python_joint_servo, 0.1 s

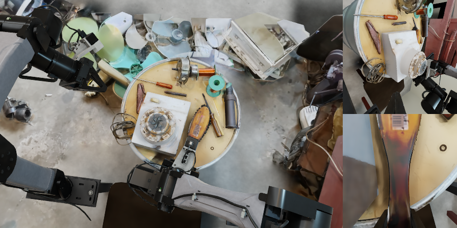R joints 80 99 57 -50 23 96, 106 -46 27, 37 -12 -92, -27 -96 2, 29. L joints 1 97 81 -83 44 12, 277 192 176, -10 -69 -71, -9 -71 70, 0. Camera 53 -21 822, 26 3 -97, 12 -99 0
right.servo_j([1.398, 1.726, 0.988, -0.876, 0.404, 1.675])
right.gripper.move(0.029)
left.servo_j([0.019, 1.694, 1.416, -1.443, 0.776, 0.218])
left.gripper.move(0.000)

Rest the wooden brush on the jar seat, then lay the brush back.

right.servo_j([1.393, 1.744, 0.994, -0.854, 0.443, 1.674])
right.gripper.move(0.000)
left.servo_j([0.019, 1.695, 1.416, -1.443, 0.776, 0.218])
